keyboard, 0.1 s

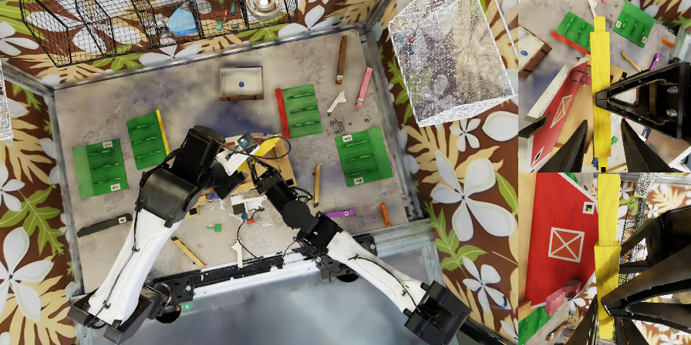R -16 634 81, -61 16 78, -19 -98 5, 18. L -50 630 59, 48 86 18, 60 -17 -78, 45. Camera 867, 0 100 8, 100 0 0

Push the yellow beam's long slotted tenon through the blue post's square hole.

R> x18
